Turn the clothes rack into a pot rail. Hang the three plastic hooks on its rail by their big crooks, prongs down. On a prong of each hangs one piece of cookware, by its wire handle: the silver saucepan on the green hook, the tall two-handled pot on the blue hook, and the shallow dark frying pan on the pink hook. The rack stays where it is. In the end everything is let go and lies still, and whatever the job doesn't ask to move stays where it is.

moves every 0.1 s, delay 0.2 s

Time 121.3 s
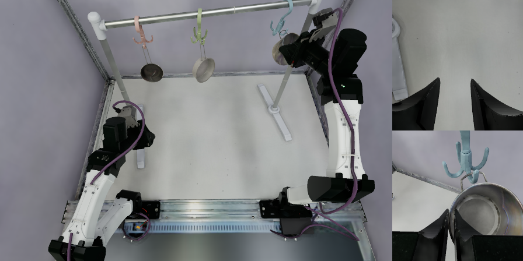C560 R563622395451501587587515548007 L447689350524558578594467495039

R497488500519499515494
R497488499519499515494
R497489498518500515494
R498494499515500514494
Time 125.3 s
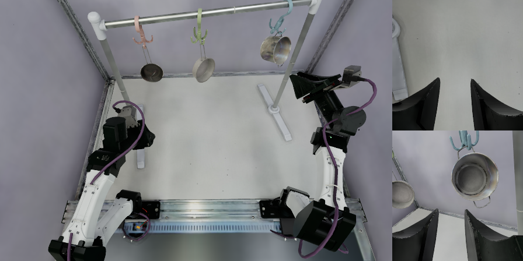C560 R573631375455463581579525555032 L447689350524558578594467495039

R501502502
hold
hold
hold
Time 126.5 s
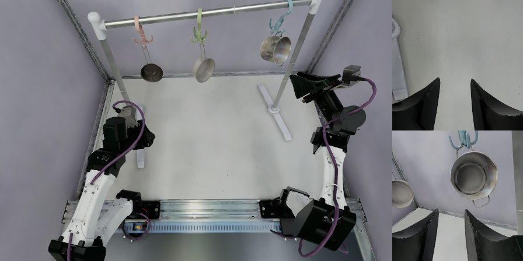C560 R574632375455464582579526555032 L447689350524558578594467495039

hold
hold
hold
hold
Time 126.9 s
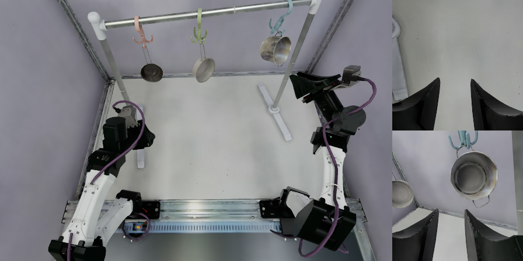C560 R574632375455464582579526555032 L447689350524558578594467495039

hold
hold
hold
hold
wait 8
done
